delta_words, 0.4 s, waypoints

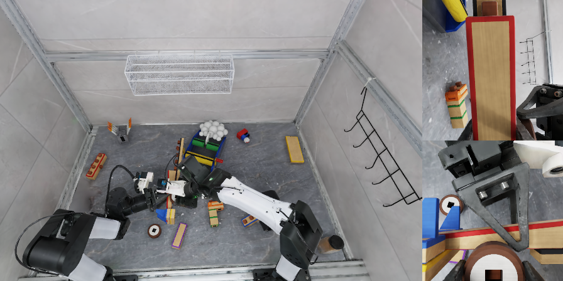R -108 750 319, -59 80 10, 4 -9 99, 51. L -140 780 346, 92 8 39, 12 -99 -8, 31. Camera 912, 2 79 61, 100 -2 0

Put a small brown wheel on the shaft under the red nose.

R right 1 up 1 tipaway 0 close 41 L left 12 up 4 away 9 tipaway 5 ccw 2 tipleft 4 close 31
